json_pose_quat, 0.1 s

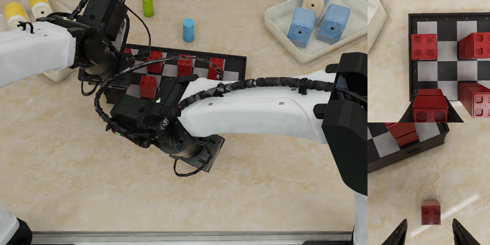R 208 -19 74, 37 -22 -90, -52 -86 0, 56. L 374 152 83, 42 -8 -90, -17 -99 1, 31. Camera -127 3 713, 52 1 -85, -1 -100 -1
{"right": {"position": [0.208, -0.019, 0.074], "rotation": [0.057, 0.939, -0.262, 0.215], "gripper": 0.056}, "left": {"position": [0.374, 0.152, 0.083], "rotation": [0.023, 0.972, -0.083, 0.220], "gripper": 0.031}}

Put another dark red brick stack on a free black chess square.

{"right": {"rotation": [0.057, 0.940, -0.259, 0.215], "gripper": 0.058}, "left": {"gripper": 0.026}}
